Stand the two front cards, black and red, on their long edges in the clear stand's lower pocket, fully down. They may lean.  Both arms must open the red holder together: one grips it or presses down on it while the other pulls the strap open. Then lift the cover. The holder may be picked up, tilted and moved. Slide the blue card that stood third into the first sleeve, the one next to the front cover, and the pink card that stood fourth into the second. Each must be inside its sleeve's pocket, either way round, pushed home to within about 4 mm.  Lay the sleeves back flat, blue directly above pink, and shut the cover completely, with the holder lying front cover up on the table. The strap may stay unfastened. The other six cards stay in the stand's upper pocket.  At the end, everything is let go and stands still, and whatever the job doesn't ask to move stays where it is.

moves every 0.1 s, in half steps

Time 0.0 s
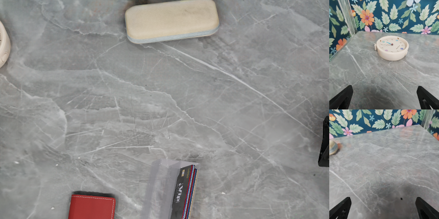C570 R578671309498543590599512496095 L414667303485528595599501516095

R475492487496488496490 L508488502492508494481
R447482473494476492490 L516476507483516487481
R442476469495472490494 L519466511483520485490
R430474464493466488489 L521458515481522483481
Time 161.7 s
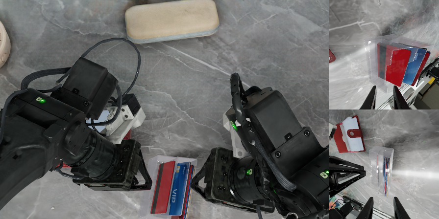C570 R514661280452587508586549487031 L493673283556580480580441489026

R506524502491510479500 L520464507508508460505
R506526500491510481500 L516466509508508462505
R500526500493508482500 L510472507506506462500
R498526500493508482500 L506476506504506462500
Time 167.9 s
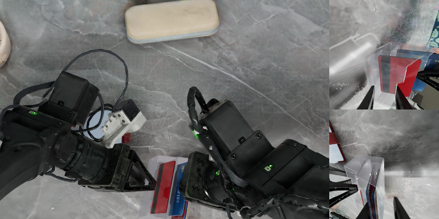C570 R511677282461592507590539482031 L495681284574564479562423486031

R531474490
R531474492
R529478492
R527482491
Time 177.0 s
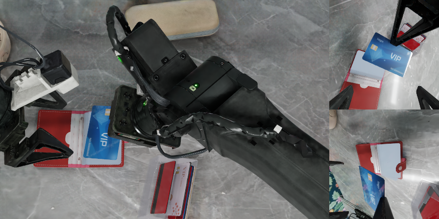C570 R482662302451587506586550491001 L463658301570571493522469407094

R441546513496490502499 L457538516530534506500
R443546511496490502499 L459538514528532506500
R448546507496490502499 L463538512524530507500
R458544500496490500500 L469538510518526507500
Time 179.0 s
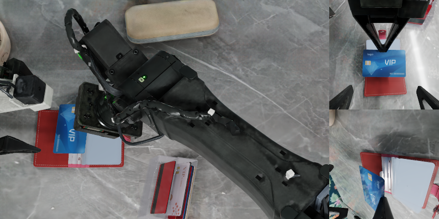C570 R468673306448585501585552496001 L452665306567574495495498400094

R502496502
R502496502 L502496500
R502496502 L502496498
R502496502 L502496498
R502496502 L502496498
R502496502 L502496498
R502496502 L502496498
R502496502 L502496498
R502496502
L506506498500500498500
L512514499500500496500
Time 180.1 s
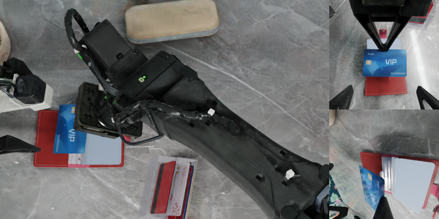C570 R468673306448585501585552496001 L452666306566575495495498400094

L516522499
L518526499500500494500
L518518501502500494500
L520518499502500492500
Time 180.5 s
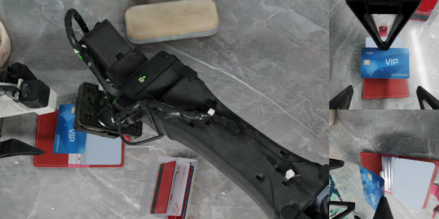C570 R468673306448585501585552496001 L453670306566575496496498400094

L522516501502500492500
L522516499501500490500
L524512501501502490500
L524514499501502490500
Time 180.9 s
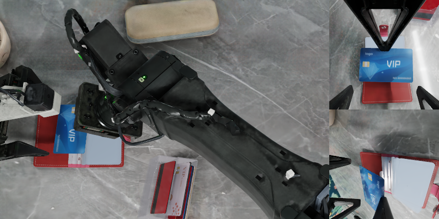C570 R468673306448585501585552496001 L454672306567574497496500400094

L524516497501502490500
L522518495499502490500
L520512497499500490500
L516508499498500492500
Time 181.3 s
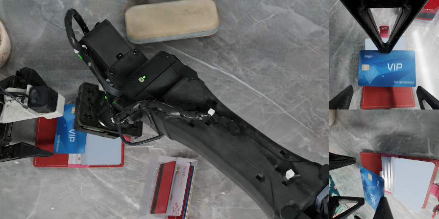C570 R468673306448585501585552496001 L455673306568574498496501400094

L516506497496500492500
L514504495496502492500
L514504495496502492500
L514504495496502492500
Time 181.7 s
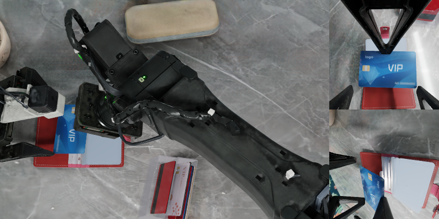C570 R468673306448585501585552496001 L456673307569573498496501400094

L512506495496502494500
L508508494
L504510496
L500510496
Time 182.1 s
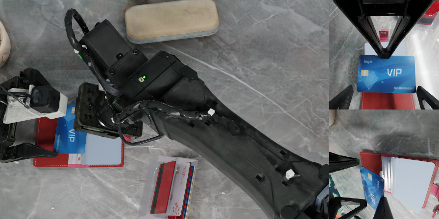C570 R468673306448585501585552496001 L457673306570571497496500400094

L500506498
hold
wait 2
L502500500
L504502498
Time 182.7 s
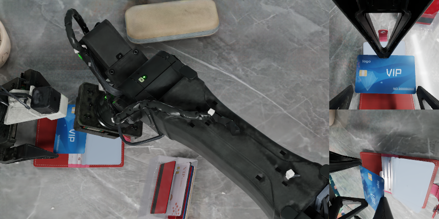C570 R468673306448585501585552496001 L457674306570571496495499400094

L504502498500500500495
L502500500500500500495
L500498502502500500490
L500498502502498500490
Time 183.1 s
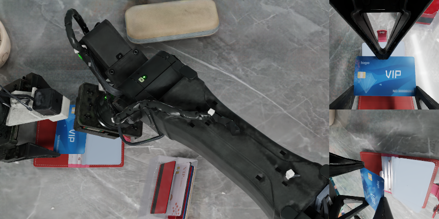C570 R468673306448585501585552496001 L458675305570571496495499400086

L500498502500498500490
L500496502500500502490
L498496504502500502495
L498496504502500502495
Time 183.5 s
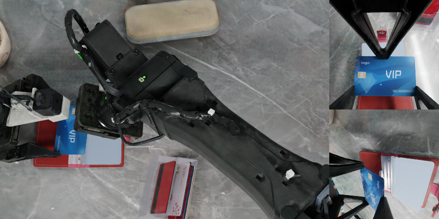C570 R468673306448585500585552496001 L458675305571571496495499400085

R498498502 L498496504502500502495
L498496504502500502505
L498496504
L498496504
L498496504
L498496502
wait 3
R500498500500500500518
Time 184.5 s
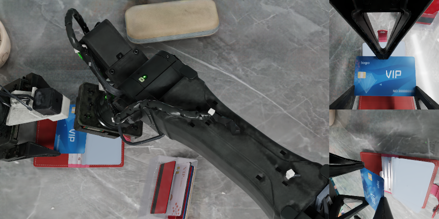C570 R468673306448585501585552496003 L458675306570571496495499400085

R500500500500500500518
R500498500500500500513
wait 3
R510490499
R516480501
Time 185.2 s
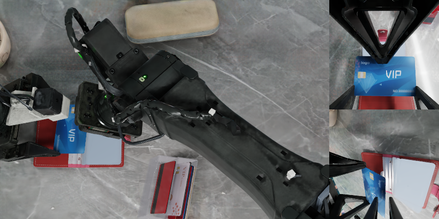C570 R468672307447585501585553497018 L458675306570571496495499400085

R516478505498500508500
R514484509497498516500
R513498517497496524500
R509514521496496528500
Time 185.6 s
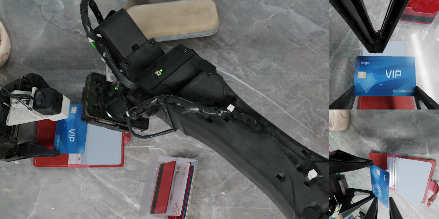C570 R470668309441581502580559496018 L458675306570571496495499400085

R501518522498494532500
R493514522500492536500
R489504523502490538500 L494506500500500506500
R489494525504490540500 L488514499499500512500
